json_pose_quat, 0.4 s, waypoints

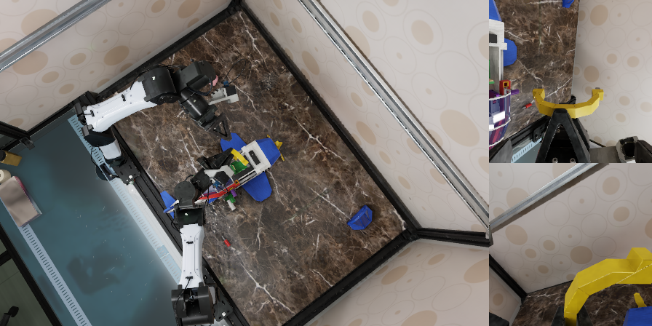R 337 19 322, 99 17 -1, 14 -86 -48, 8. L 347 74 368, 12 -84 -54, 7 -53 84, 91. Camera 262 -157 1346, 9 12 -99, 81 -59 0
{"right": {"position": [0.337, 0.019, 0.322], "rotation": [0.233, -0.702, 0.118, -0.662], "gripper": 0.008}, "left": {"position": [0.347, 0.074, 0.368], "rotation": [0.480, 0.874, 0.059, 0.035], "gripper": 0.091}}

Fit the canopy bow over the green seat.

{"right": {"position": [0.346, 0.015, 0.334], "rotation": [0.252, -0.687, 0.154, -0.664], "gripper": 0.000}, "left": {"position": [0.349, 0.071, 0.371], "rotation": [0.484, 0.873, 0.055, 0.039], "gripper": 0.092}}
